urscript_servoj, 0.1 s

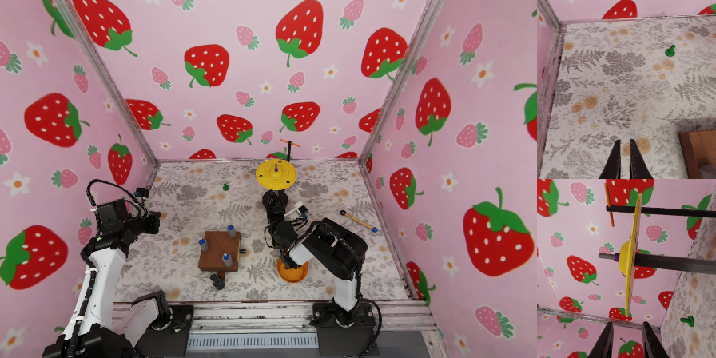R joints 47 107 32 84 39 81, 368 -76 196, 99 11 13, 13 -3 -99, 28. L joints 18 55 46 -35 17 16, 289 346 206, 75 -7 -66, -9 -100 0, 9. Camera -126 -56 898, 64 0 -77, -1 -100 -1
servoj([0.8166, 1.8733, 0.5652, 1.4704, 0.6856, 1.4152]) # right
rq_move(180) # right
servoj([0.3077, 0.9584, 0.7994, -0.6050, 0.2910, 0.2770]) # left
rq_move(230) # left

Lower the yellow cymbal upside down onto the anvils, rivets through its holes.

servoj([0.7857, 1.8845, 0.6153, 1.4124, 0.6531, 1.4233]) # right
rq_move(179) # right
servoj([0.3077, 0.9592, 0.7996, -0.6050, 0.2910, 0.2779]) # left
